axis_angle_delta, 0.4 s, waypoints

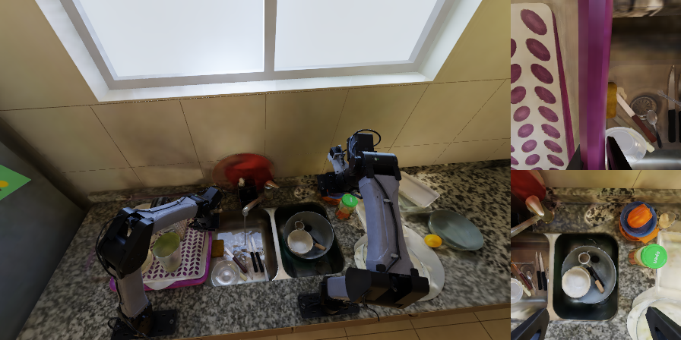R 278 -353 305, 46 1 -89, 2 -100 0, 92. L 323 114 24, 15 1 -99, -3 -100 -2, 17. Camera -122 -64 839, 69 -5 -72, -9 -100 -2

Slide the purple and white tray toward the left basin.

right position: 0.0 0.0 0.0
left position: -0.1 -0.1 0.1; rotation: -0.16 0.70 0.70 1.4; gripper: 4.2
